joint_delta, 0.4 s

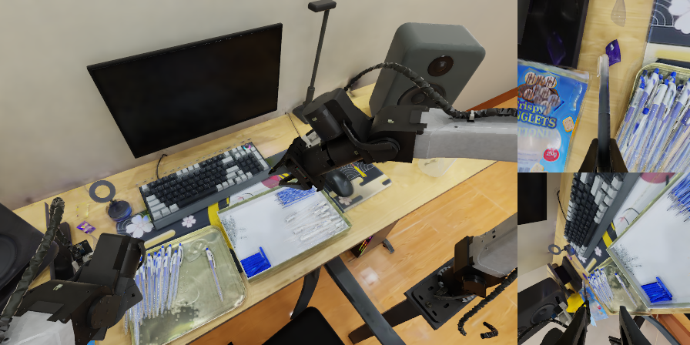R joints 35 90 71 -28 -9 88, 344 -130 201, 47 52 -71, -57 -44 -69, 32. L joints -35 95 59 -39 -29 -41, 319 276 82, 46 27 -85, 22 -96 -18, 12. Camera 53 77 644, 56 -30 -77, -48 -88 0

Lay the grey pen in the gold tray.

R500500500500500500501 L504527505503501505488
